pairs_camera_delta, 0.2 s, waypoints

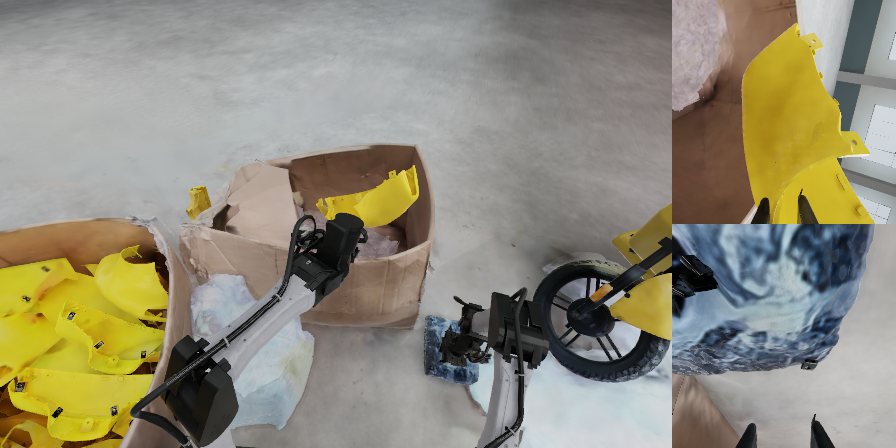R 359 443 1055, -23 61 75, -19 73 -66, 27. L 21 7 778, 12 -42 90, -1 -91 -42, 14. Camera 1194, 0 -68 -74

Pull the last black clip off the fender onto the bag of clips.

R: position x=-3 y=+11 z=+2 rotation rx=-3.2 ry=+3.7 rz=+1.6 grip=+1 | L: position x=-5 y=-41 z=+11 rotation rx=+3.4 ry=-0.1 rz=-4.4 grip=-14
